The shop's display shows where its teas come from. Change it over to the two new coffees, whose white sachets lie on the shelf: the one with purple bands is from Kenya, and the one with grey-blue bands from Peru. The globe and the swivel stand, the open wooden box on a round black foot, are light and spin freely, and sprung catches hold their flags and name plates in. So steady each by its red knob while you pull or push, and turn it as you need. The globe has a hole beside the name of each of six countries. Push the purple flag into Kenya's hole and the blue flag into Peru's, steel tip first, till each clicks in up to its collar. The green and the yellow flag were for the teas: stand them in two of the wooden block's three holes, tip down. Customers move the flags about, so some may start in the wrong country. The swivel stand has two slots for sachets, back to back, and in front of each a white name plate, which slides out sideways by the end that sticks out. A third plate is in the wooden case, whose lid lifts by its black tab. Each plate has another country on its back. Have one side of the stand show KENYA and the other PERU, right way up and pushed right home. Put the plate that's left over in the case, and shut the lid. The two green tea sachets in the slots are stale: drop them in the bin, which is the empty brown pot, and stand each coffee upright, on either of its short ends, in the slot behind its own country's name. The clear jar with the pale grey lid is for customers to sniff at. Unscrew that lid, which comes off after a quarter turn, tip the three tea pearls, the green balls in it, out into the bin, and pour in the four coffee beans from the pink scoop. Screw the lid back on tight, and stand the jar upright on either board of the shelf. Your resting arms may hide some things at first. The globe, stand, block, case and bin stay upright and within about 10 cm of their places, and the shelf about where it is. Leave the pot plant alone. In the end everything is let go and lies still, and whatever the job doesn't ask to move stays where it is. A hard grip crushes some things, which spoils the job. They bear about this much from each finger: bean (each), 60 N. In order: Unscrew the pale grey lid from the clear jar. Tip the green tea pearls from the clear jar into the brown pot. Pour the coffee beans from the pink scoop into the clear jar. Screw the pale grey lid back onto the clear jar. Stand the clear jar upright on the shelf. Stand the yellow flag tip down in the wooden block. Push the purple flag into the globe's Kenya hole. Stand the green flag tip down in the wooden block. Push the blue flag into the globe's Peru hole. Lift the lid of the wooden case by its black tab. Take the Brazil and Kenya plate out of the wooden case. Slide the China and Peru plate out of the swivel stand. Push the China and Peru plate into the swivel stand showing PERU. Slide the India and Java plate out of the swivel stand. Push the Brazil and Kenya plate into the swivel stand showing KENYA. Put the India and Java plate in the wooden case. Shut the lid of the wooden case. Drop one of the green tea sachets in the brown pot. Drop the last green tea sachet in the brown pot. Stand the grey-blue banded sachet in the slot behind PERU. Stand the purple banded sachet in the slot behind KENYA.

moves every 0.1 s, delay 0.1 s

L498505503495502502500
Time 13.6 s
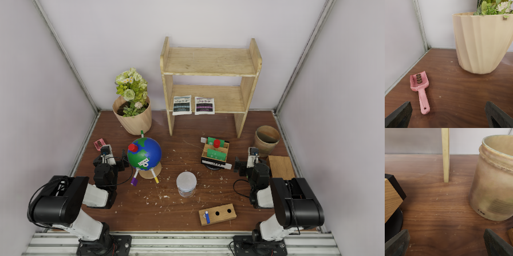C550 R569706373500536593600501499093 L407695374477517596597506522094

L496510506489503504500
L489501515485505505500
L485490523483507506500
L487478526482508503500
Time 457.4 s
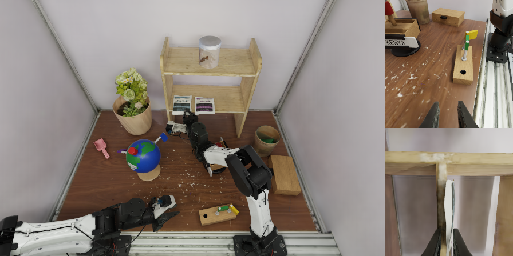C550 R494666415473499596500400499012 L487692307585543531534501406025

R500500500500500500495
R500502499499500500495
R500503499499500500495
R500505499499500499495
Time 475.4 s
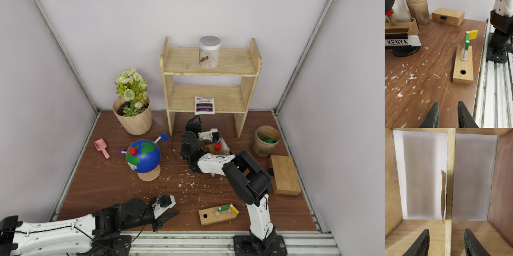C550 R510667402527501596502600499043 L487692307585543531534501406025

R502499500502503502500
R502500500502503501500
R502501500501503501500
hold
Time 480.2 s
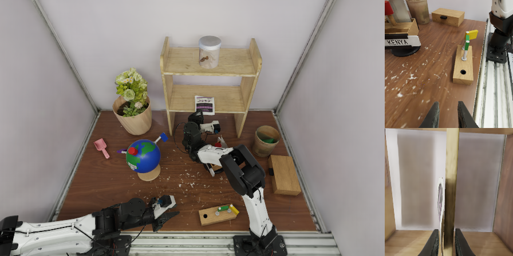C550 R513668415530500595503600499019 L487692307585543531534501406025

R500483499503500502500
R500483499504499503500
R501483499504499503500
R501484499504500503500
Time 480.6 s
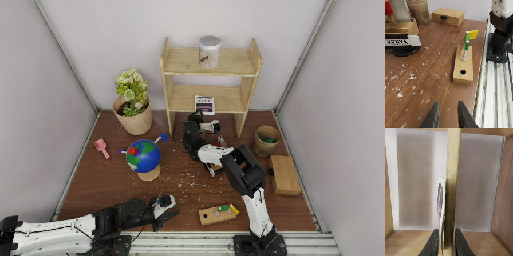C550 R513668415530501595504600497018 L487692307585543531534501406025

R500485499505500503500
R501506500500500500506
R499532502493500495500
R498540503490500492500
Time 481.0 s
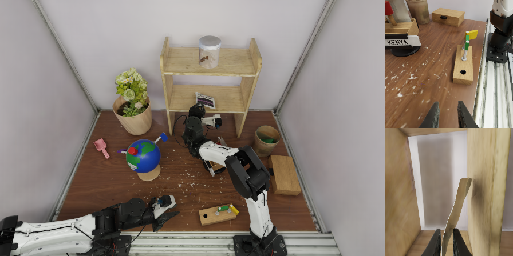C550 R513653414530492595495599510013 L487692307585543531534501406025

R498538503491500493506
R498533503492500494500
R499522503494500496500
R499509501497500498506
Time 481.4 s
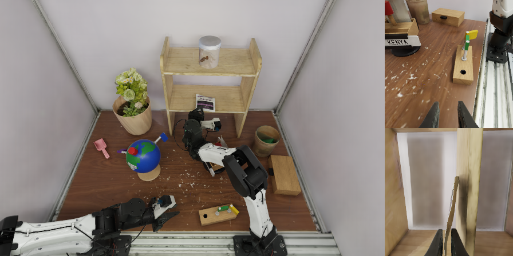C550 R513662415529497596500600503009 L487692307585543531534501406025

hold
R500497500
R501497500501500501506
R501497500
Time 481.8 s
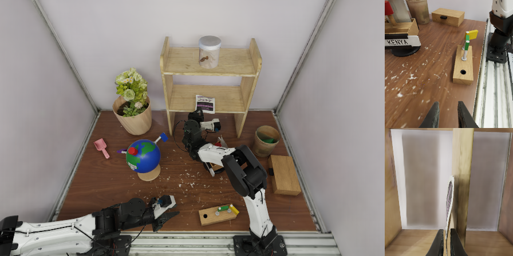C550 R513664415529499596502600501007 L487692307585543531534501406025

R501497500
R500497500
R501497500
R501497500
R501497500
R501497500
R499495496
R498492492
R498486486
R499479480
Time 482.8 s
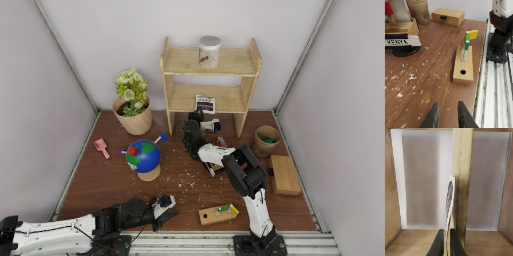C550 R513664415529499596502600501007 L487692307585543531534501406025

R501476479500502500500
R500476480
R501487478496506500500
R502499476492509499500
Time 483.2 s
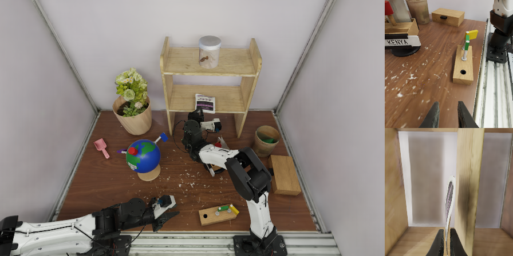C550 R512659411529499596501600501007 L487692307585543531534501406025

R498500466488512497500
R494495457487514496500
R497488463490512497500
R498481462490509495500
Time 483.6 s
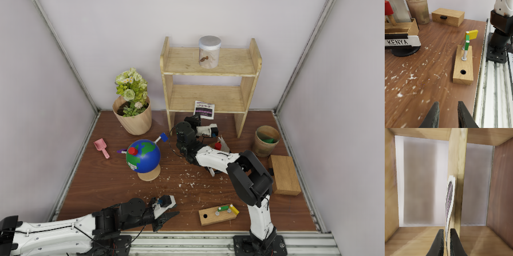C550 R509661403535508593504599490007 L487692307585543531534501406025

R500480461488506492500
R499480460485501488500
R497479459482496486500
R501484464480493484500
